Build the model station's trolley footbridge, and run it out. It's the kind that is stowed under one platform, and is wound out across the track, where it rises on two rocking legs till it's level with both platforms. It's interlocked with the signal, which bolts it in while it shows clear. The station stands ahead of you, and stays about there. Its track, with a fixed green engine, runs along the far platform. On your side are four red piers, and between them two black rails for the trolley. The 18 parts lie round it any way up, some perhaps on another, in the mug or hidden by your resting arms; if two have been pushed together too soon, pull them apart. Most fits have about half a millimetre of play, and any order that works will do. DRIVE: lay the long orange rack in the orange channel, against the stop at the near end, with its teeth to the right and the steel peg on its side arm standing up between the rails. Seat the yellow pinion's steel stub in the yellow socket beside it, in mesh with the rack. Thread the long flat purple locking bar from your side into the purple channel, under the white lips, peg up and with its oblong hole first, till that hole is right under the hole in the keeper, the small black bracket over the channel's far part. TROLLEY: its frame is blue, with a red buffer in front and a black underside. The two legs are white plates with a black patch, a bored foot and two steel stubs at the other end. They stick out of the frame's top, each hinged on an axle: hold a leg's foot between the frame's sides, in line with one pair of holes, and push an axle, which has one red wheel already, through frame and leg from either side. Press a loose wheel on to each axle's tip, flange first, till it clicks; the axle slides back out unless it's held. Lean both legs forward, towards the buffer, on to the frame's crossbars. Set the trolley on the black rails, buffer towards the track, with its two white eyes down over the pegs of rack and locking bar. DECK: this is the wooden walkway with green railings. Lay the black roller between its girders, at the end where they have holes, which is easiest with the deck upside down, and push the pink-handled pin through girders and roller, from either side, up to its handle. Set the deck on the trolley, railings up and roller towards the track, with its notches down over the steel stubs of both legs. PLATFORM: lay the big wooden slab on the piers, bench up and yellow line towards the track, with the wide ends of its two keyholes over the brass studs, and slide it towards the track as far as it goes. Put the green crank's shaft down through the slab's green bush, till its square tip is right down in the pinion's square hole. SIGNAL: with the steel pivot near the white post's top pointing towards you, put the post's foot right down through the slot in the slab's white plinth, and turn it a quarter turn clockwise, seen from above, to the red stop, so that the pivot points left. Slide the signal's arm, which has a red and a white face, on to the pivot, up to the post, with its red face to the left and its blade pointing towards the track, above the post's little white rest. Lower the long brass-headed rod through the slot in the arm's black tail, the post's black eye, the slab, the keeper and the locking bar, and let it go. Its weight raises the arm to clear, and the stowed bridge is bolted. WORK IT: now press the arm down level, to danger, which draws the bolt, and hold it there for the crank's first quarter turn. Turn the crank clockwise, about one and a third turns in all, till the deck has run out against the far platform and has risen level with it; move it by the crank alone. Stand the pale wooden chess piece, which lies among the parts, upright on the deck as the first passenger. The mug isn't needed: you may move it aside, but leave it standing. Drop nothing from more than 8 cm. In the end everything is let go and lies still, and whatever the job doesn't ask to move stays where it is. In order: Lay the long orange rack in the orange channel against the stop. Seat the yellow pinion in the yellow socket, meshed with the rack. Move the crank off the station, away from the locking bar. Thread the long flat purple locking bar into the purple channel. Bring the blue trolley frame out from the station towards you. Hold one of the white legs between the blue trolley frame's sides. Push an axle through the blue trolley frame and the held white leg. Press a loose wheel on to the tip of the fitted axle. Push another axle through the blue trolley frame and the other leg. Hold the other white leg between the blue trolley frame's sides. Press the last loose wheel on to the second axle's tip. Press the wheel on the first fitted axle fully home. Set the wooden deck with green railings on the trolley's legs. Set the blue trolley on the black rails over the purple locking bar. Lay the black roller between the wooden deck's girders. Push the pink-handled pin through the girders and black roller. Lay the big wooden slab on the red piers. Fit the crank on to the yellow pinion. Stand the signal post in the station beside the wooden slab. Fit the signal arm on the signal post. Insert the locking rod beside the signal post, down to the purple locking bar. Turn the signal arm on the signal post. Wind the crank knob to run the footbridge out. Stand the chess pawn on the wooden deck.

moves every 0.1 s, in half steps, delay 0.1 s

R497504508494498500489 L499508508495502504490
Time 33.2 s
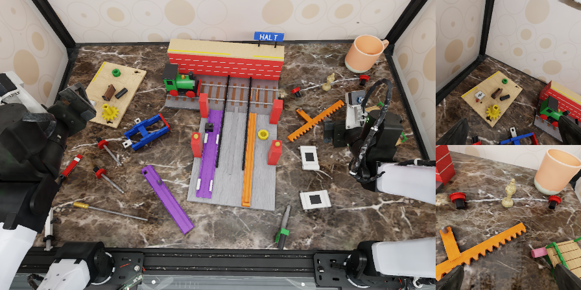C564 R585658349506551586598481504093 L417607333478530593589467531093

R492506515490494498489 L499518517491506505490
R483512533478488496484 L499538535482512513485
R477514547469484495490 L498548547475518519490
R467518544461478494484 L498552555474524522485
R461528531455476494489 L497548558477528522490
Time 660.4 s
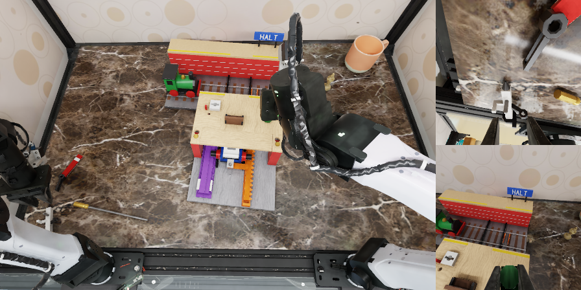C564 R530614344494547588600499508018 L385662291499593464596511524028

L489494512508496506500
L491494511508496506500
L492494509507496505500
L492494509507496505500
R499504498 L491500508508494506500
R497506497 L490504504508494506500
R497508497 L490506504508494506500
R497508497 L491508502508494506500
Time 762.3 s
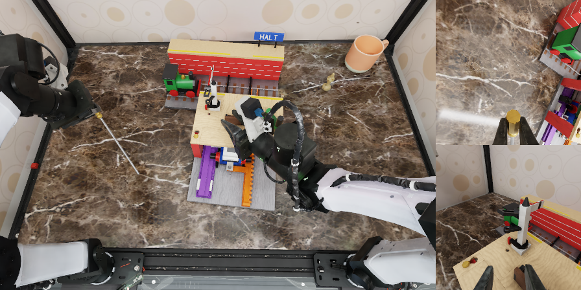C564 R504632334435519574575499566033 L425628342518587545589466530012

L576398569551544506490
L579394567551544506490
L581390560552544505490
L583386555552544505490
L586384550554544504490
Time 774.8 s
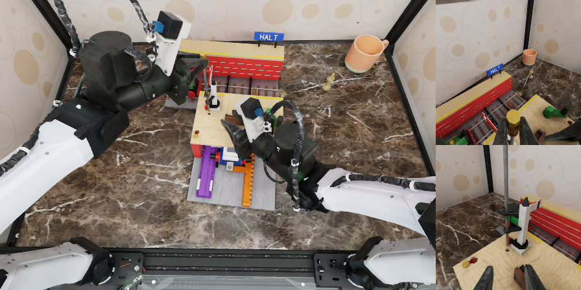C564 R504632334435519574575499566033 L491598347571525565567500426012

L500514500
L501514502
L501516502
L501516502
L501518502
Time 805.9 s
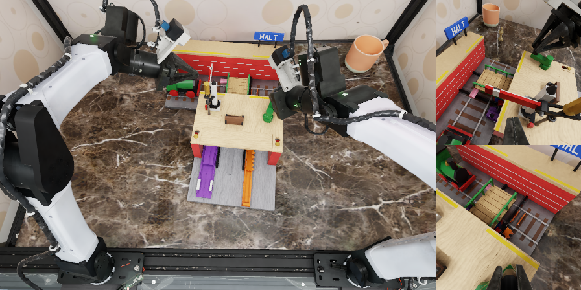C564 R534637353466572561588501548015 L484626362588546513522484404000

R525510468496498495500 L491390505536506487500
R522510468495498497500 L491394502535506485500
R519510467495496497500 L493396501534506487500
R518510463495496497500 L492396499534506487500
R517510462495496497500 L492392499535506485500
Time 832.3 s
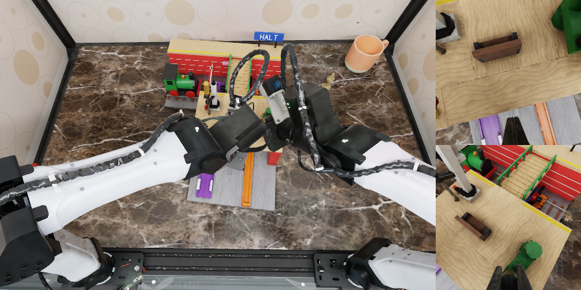C564 R526636334465569564587500549015 L502641321515586549594503466002

R521520500495508491500 L437462483497516487508
R520520501495508491500 L432466485498524483500
R518518500495506491500 L450480482497526481500
R518518500495506491500 L461476486504532478506
R518518500495506491500 L468476488510538475505
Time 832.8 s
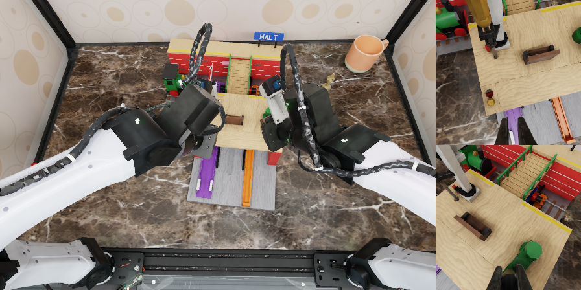C564 R526637334465569563587500549015 L487632325523582553594497465012

R517516498495506491500 L477482483510536478500
R517516498495506491500 L478472484517538477506
R518516500495506491500 L481468484524540476506
R518516500495506491500 L492482478517536480500
R517516498495506491500 L492476478522534483506
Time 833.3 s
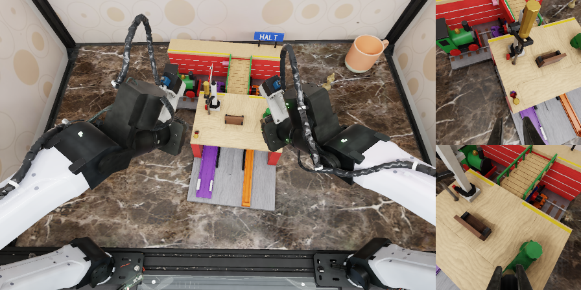C564 R526637334465569563587500549015 L473627327534571561590494456020

R517516498496506493500 L502476477524536485506
R517516498496506493500 L497484476524534485500
R517516498495506491500 L497482479524532487500
R517516498495506491500 L509484477522532489500
R518516500496506493500 L515486474521530490500
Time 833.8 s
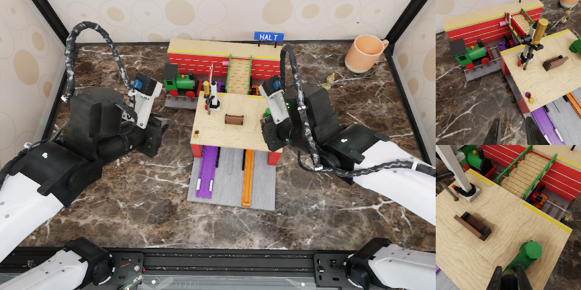C564 R526637334465569563587500549015 L467623328542560568586498449026

R518516500496506493500 L515490474516528491500
R517516498496506493500 L516492476515526493500
R517516498496506493500 L520494477511524491500
R517516498496506493500 L522498476509524492500
R518516500495506491500 L519498473511524491500
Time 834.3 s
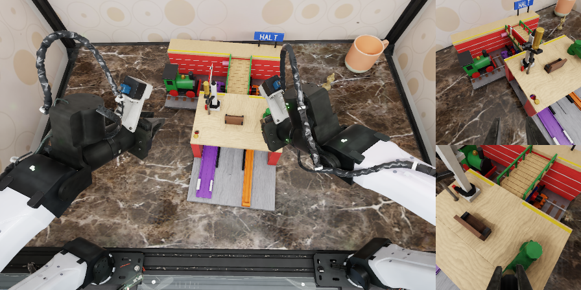C564 R526637334465569563587500549015 L464620328545553572584503445026

R518516500496506493500 L517498474512524492500
R517516498496506493500 L520500474509522492500
R517516498496506493500 L527500476505522493500
R517516498496506493500 L530502477502522493500
R517516498496506493500 L530504477499520493500
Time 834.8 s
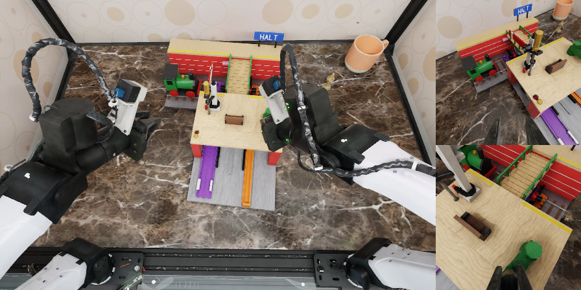C564 R526637334465569563587500549015 L462620327546550573583505444026

R517516498496506493500 L530504477499520493500
R517516498496506493500 L529506478499520493500
R516514497496506493500 L529506478499520493500
R514514498495504494500 L529506478499518493500
R511512498496504495500 L529506478499518493500
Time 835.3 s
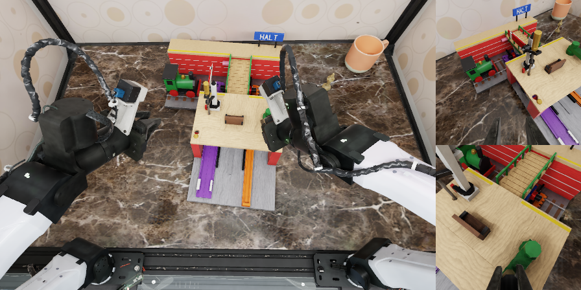C564 R527637334466569563587499549015 L462620327547550573582505443026

R510512496496502495500 L529506478499518493500
R510512496496502495500 L529506478499518493500
R510512496496502495500 L529506478499518493500
R510512496496502495500 L529506478499518493500
R510512496496502495500 L527504479499516493500
R510512496496502495500 L520500483500514494500
R510512496496502495500 L516498488500510497500
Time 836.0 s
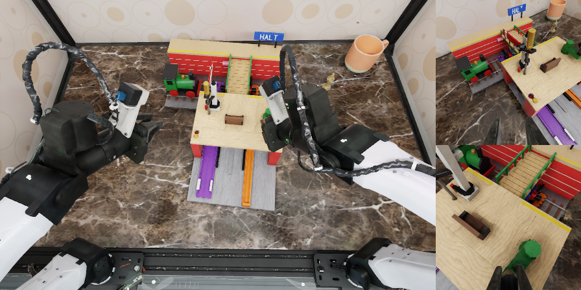C564 R527637334466569563587499549015 L464620326551549571580504440026

R509512495496502495500 L513498491500508497500
R509512495496502495500 L512500492499506498500
R509512495496502495500 L512500492499506498500
R507512496496502495500 L510500494499506498500
R507512496496502495500 L510500494499506498500
R507512496496502495500 L510500494499506498500
R507512496496502495500 L510500494
R507512496496502495500 L510500494
R507512496496502495500 L508500493
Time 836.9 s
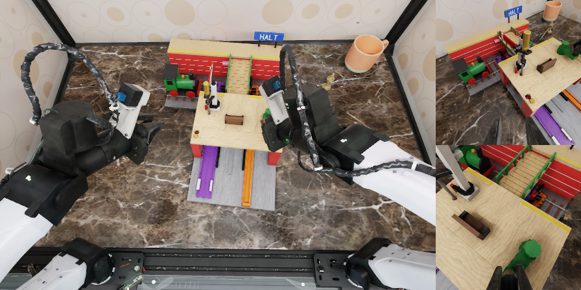C564 R527637334466569563587499549015 L464620325552548570579503439026

R509512495496502495500 L508500493
R503508497 L508500493
R499504498497500497500 L506500495
R494502500499500498500 L506500495
R489498502500500500500 L506500495
R483494502501498502500 L506500495
R481492503 L506502495
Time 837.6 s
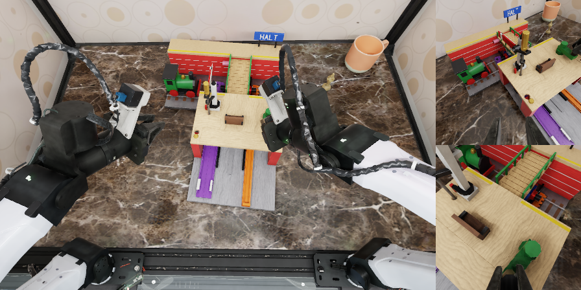C564 R526637334466570563588498548015 L465620325553548570579503439026

R478492508 L506500495
R475492511 L505500496
R476492513 L503502497
R478492514 L503502497
R476492515504500505500
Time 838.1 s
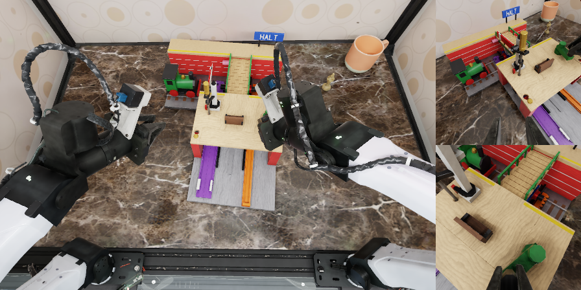C564 R525637335467570563587498549015 L465620325553548570578503438026

R478490514504500505500
R479490516504500505500
R479490518
R480490517504500505500
R480490520504500505500
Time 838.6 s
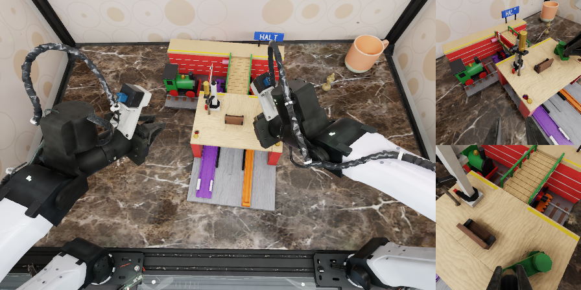C564 R522637337466570563587498549015 L465620325553548569578503438026

R483490520
R484490519
R486490520
R486490523
R487488522505502503500
